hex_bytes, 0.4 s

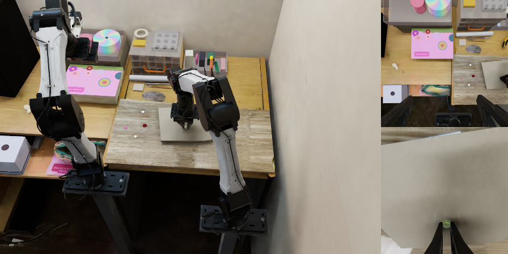R -13 1028 786, 0 100 -1, 100 0 -8, 13. L -344 741 833, 2 89 45, 100 1 -7, 95. Camera 1056, 0 80 60, 100 0 0

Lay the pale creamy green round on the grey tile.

7EF8077F68077F2801FFF800800800800800800000
